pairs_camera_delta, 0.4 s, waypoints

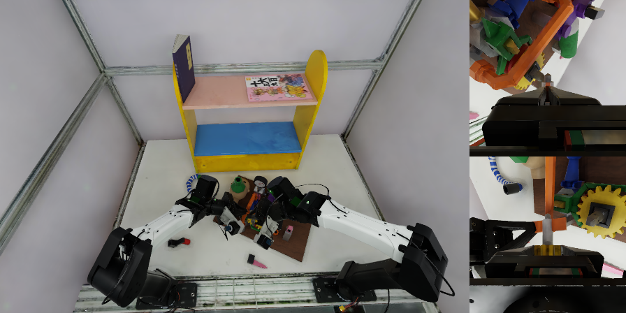R 70 221 763, -64 40 66, 70 65 29, 35. L 33 202 794, 88 23 42, 38 -87 -32, 4. Camera 877, -2 -65 -76

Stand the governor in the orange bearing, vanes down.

R: grip=+13 | L: position x=+0 y=-1 z=-1 rotation rx=+0.1 ry=+0.1 rz=-0.3 grip=-4
